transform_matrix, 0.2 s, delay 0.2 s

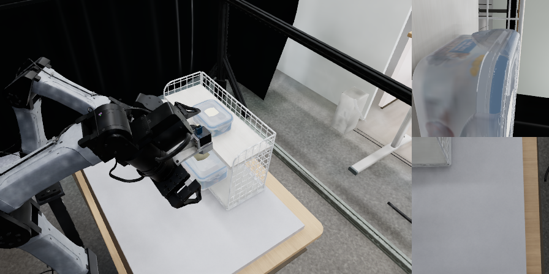R 277 -275 325, 50 -1 -86, 0 -100 1, 95. L 454 -22 247, 96 4 -27, 27 -1 96, 57. Camera 64 -687 901, 40 61 -69, 84 -54 0
right matrix: 0.863 -0.002 0.504 0.277 0.002 -1.000 -0.008 -0.275 0.504 0.008 -0.863 0.325; gripper: 0.095
left matrix: -0.034 0.272 0.962 0.454 0.999 -0.007 0.037 -0.022 0.017 0.962 -0.272 0.247; gripper: 0.057

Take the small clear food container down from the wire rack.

left matrix: -0.008 0.269 0.963 0.468 1.000 -0.002 0.009 -0.025 0.004 0.963 -0.269 0.245; gripper: 0.056
